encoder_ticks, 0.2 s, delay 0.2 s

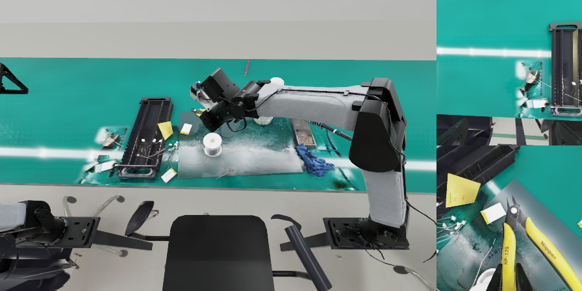R joints 55 128 106 -29 5 5, 350 18 107, 42 45 -79, 73 -68 0, 16. L joints 13 77 96 -84 6 12, 274 493 310, 45 -1 -89, -1 -100 0, 95. Camera -67 -29 597, 53 1 -85, 1 -100 -1
2670,3510,3254,1713,2102,2108,16,2194,2921,3145,1097,2119,2180,95

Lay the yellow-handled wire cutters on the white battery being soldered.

2708,3673,3523,1612,2132,2147,0,2194,2921,3145,1097,2119,2180,95
